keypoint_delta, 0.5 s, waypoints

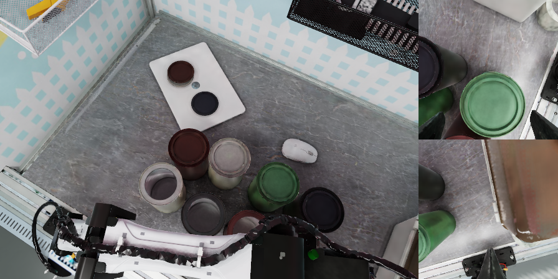R 330 536 -146, 23 94 24, 71 0 -71, 0. L 191 576 -33, 42 91 -4, -12 1 -99, 99. Camera 762, 1 93 37, 100 -2 0

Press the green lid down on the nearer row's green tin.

R422515571449505497460505518 L402490668548499542448499542
